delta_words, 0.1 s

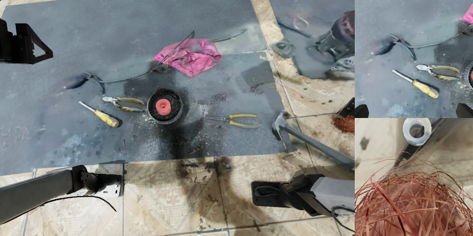R 534 514 158, 14 98 14, 70 0 -71, 85. L -338 264 250, 3 88 47, 100 -2 -4, 92. Camera 569, -4 94 34, 100 4 0

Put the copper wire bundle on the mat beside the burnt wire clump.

R left 38 up 72 away 9 tipnear 1 ccw 7 close 6 L right 0
